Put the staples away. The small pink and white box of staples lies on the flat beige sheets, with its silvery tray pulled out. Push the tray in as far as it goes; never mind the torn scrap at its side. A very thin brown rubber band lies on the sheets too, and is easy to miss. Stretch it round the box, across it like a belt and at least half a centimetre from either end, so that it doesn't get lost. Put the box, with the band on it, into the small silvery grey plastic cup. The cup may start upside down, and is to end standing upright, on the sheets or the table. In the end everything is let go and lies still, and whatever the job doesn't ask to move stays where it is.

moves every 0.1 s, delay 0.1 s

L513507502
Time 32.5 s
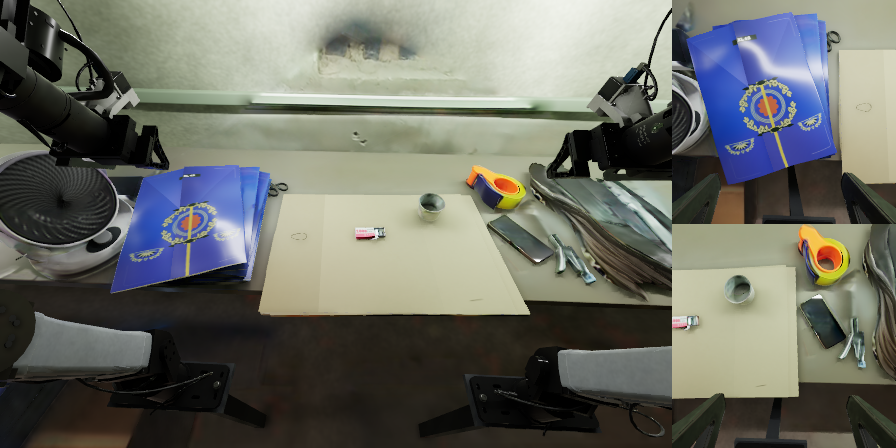C548 R599566342501587549600501495092 L411566351501588547600500498092

L527513505
L536517506
L524509502502496500500
L522507501502494500500
L526508502503494500500
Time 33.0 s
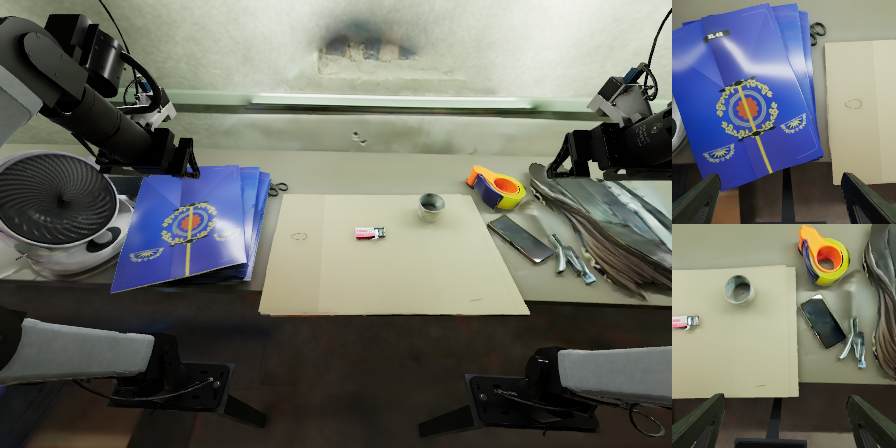C548 R599566342501587549600501495092 L423573354502589545600501495092

L533513504503495499500
L521509502502494499500
L521509502502494499500
L526510505503494500500
L533515506502496500500
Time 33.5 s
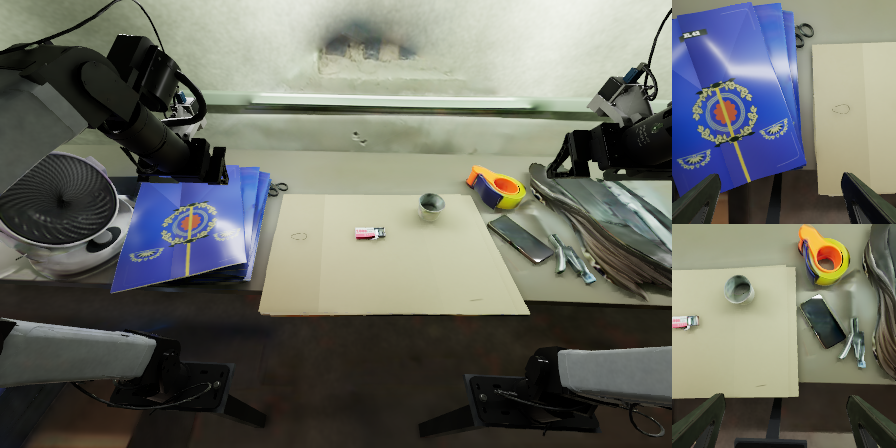C548 R599566342501587549600501495092 L435578355502588547600501495092

L522512505501495500500
L521514506500494500500
L526515507501495500500
L534518508501496500500
L523515505500495500500
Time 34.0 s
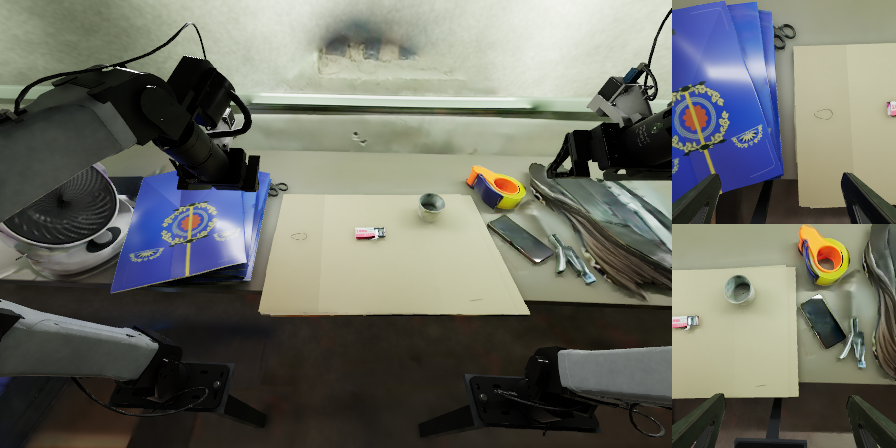C548 R599566342501587549600501495092 L448584357502588547600501496092

L523514505501495500500
L527514507502495500500
L534518508501496500500
L523515505500496501500
L523513506501496500500
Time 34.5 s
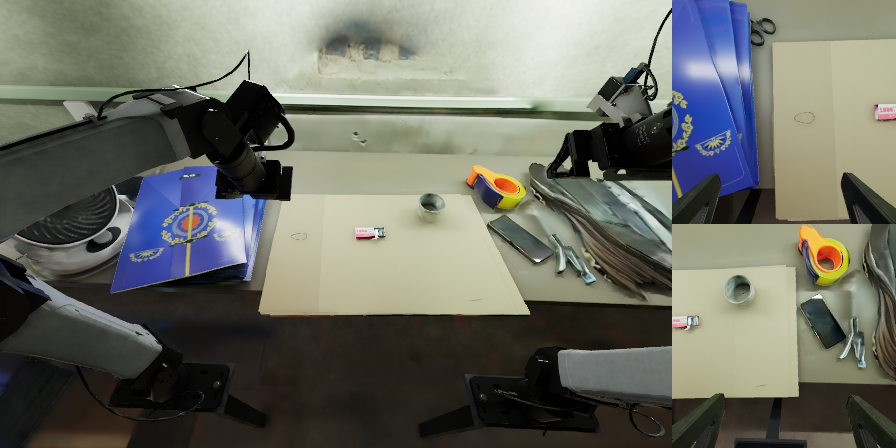C548 R599566342501587549600501495092 L461592359500589546600501497092

L528510508503496499500
L536514510503496500500
L527509508502496500500
L528504511504496498500
L532501513506496497500
